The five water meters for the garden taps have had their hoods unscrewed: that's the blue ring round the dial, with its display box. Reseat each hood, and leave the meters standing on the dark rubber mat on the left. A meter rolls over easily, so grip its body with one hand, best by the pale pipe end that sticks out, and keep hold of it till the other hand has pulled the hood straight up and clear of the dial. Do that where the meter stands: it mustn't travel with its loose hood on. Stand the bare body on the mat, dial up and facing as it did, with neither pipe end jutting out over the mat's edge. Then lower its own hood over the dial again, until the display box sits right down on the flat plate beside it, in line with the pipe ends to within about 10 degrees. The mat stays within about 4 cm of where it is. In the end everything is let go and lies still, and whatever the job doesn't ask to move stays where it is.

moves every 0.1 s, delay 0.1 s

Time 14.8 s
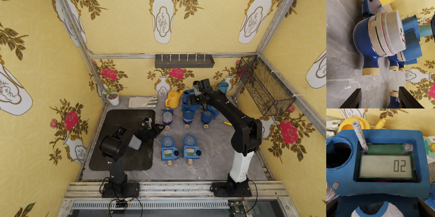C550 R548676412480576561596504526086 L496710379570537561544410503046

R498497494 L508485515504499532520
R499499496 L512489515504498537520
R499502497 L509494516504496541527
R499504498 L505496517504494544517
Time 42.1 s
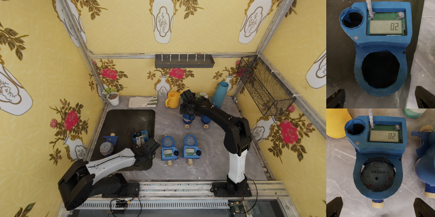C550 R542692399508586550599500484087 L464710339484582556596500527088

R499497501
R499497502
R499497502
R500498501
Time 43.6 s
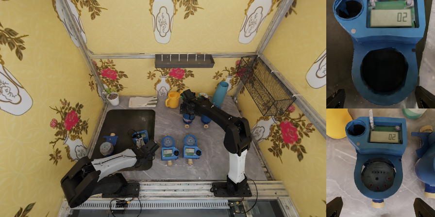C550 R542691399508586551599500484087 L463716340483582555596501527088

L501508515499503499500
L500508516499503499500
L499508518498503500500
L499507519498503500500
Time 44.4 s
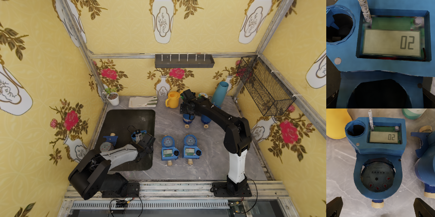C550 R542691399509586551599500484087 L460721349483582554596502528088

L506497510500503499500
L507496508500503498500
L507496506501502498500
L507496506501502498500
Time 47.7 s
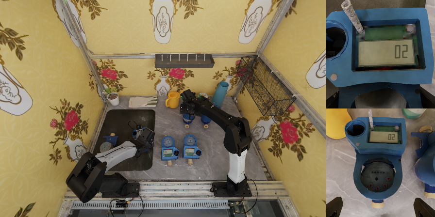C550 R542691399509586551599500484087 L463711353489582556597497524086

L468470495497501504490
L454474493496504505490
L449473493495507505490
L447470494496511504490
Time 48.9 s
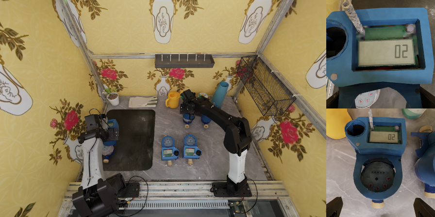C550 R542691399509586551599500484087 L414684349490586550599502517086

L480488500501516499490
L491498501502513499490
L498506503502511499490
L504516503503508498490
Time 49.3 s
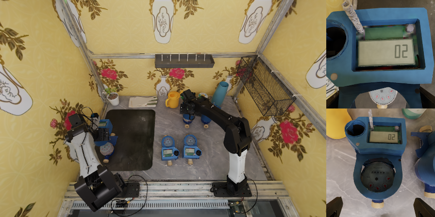C550 R542691399509586551599500484087 L405682348494587549600503508086

L505525503503506498490
L504527503502504498490
L503519505503504499490
L500507508505503500490
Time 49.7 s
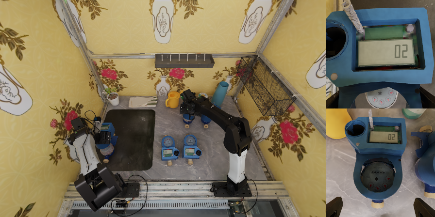C550 R542691399509586551599500484087 L406689347497588547600501504086

L500502508505503500490
L502501506504503499490
L503502504504503498490
L503503503503503498490
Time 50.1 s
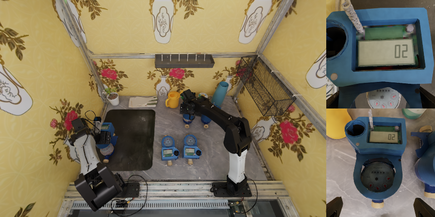C550 R542691399509586551599500484087 L406690348496587549600503504086

L504503503503502498490
L503502503502502498490
L502500502
L501499502
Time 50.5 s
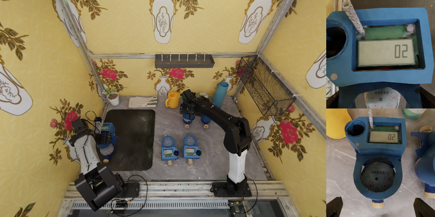C550 R542691399509586551599500484087 L406691348498586551600501502086

hold
hold
hold
hold
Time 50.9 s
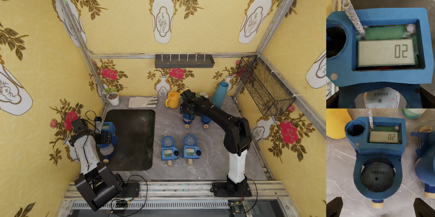C550 R542691399509586551599500484087 L406690349499586552600501501086

L500502497501500501490
L500503495502500501490
L501505490505500503490
L501503487507500505490
L501499489508501506490
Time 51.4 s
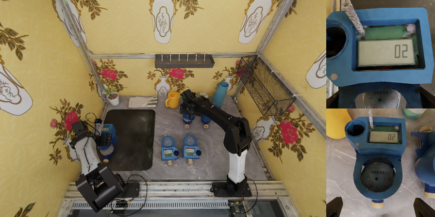C550 R542691399509586551599500484087 L406693347499586552600500502086

L500496494508501505490
L499495500506501504490
L499496502504501503490
L499496502503501502490
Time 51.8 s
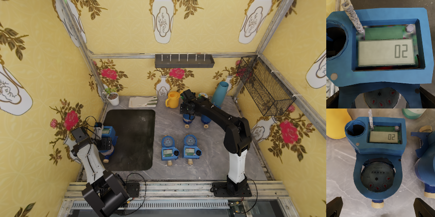C550 R542691399509586551599500484087 L407694344495582557600504502086

L499496502
L500496501
L500497501
L500497500
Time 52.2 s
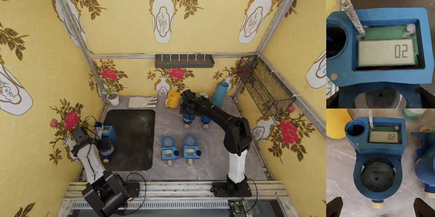C550 R542691399509586551599500484087 L407694344495582558600505502086

L500498500
hold
hold
hold
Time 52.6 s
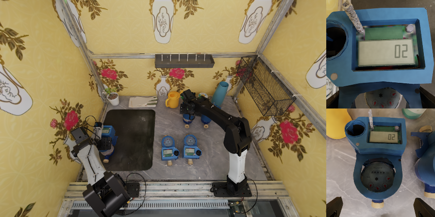C550 R542691399509586551599500484087 L407693344494581559600506501086

hold
L501500500
L501501500501500501490
L501504500
L501508500
L499509500499500500490
L499509501
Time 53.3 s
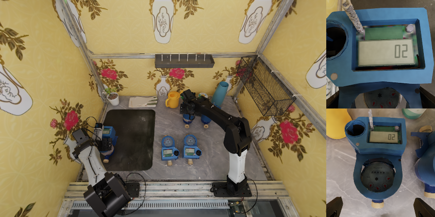C550 R542691399509586551599500484087 L407695344494581559600506502086

L498509501
L498511501
L499512500
L498511501
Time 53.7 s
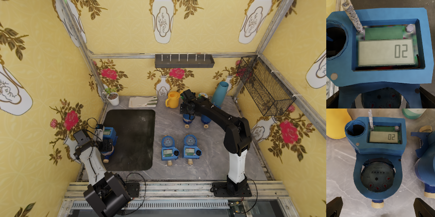C550 R542691399509586551599500484087 L407697343494581559600506501086

L498510501
L497509501
L498508501
L498507501
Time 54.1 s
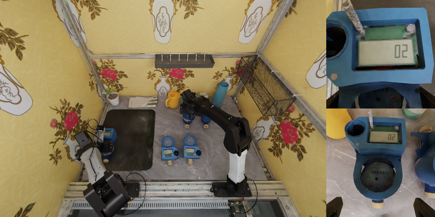C550 R542691399509586551599500484087 L407700343494581559600506501086

L498505501
L498504501
L499503500
L499503500
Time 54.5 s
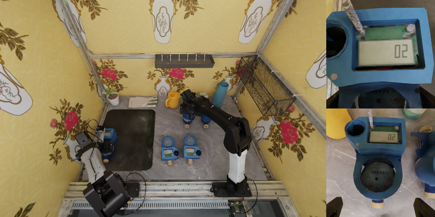C550 R542691399509586551599500484087 L407701344494580559600507501086

L499503500
L499503500
L499502499
hold
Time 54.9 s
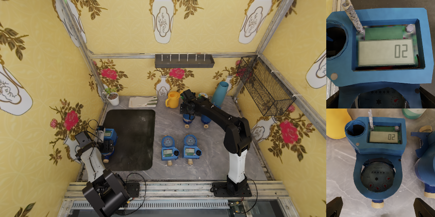C550 R542691399509586551599500484087 L407701344494581559600506501086

hold
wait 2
L500502500499500499490
L501503500
L501505500498500498490
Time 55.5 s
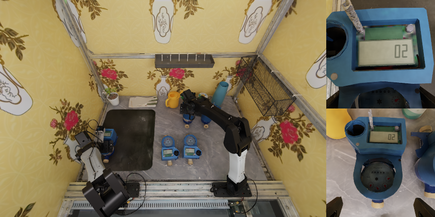C550 R542691399509586551599500484087 L407702344494581558600506501086

L501505499
L501507499498500498490
L501507499498500498490
L501508499497500497490
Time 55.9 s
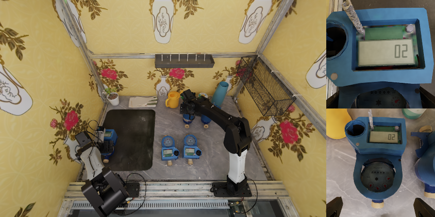C550 R542691399509586551599500484087 L407703343495582557600505501086

L501508499497500497490
L501508499497500497490
L501508499497500497490
L501507500
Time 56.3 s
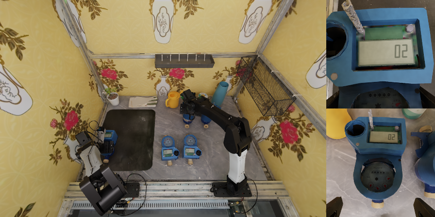C550 R542691399509586551599500484087 L407706343498584555600502501086

L501506500
L501504500
L501503500500500500490
L501503499
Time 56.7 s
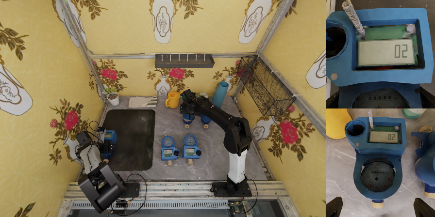C550 R542691399509586551599500484087 L407707344499584554600501501086

L501503499
L502502499
L502501499
L502502499
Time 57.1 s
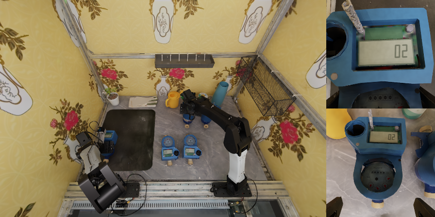C550 R542691399509586551599500484087 L406707344498584554600501501086

L501501499
L501501499
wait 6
L500502499
L499504499
L500505499
L500506499
L500505499499500500514
L500504498
L500504498
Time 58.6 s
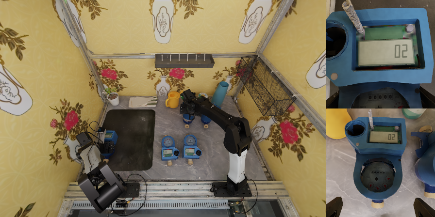C550 R542691399509586551599500484087 L406708344498584555600501501087

L500505498
L500505498
L500504498
L500500498
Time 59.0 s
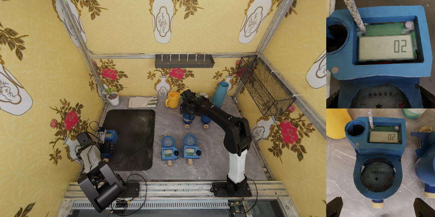C550 R542691399509586551599500484087 L406708344499584555600501501088

L500495498
L500488498
L500481497
L499470497
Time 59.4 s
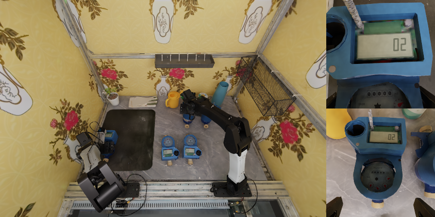C550 R542691399509586551599500484087 L407708344499584554600500501088

L498463496
L498458495
L500457492
L504461493
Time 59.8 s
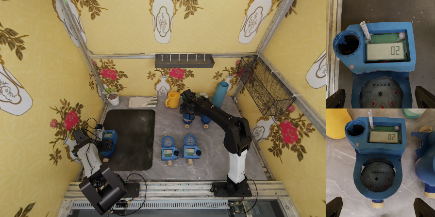C550 R542691399509586551599500484087 L406698344498584554600502501088

L508466494499500498500
L522478499498501495500
L534485505498501492500
L552492514498501489500
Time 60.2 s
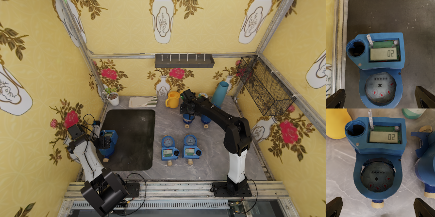C550 R542691399509586551599500484087 L408690344500584554600500500088

L560494520498499487500
L565496526497498484500
L565499530496496481500
L564502536494495479484
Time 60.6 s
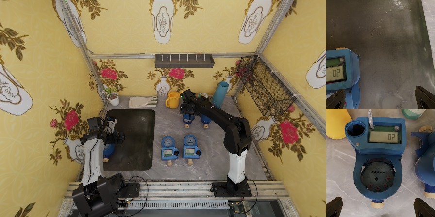C550 R542691399509586551599500484087 L428690349515584551599488491088

L564502541494495477484
L565499546495496474476
L567498549496497471485
L570500548495499468481
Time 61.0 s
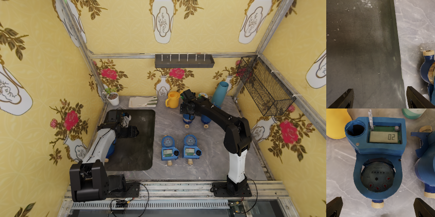C550 R542691399509586551599500484087 L452696360537584539593463492062

L573501547495501467488
L576502543495502467493
L578502540495503467500
L579501536496504468500
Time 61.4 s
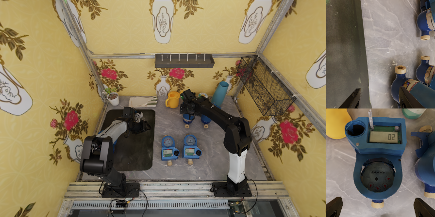C550 R542691399509586551599500484087 L474704371561574529578437496047

L580501533496504469500
L579500530496504471500
L578499527497504472500
L571496524498503475500
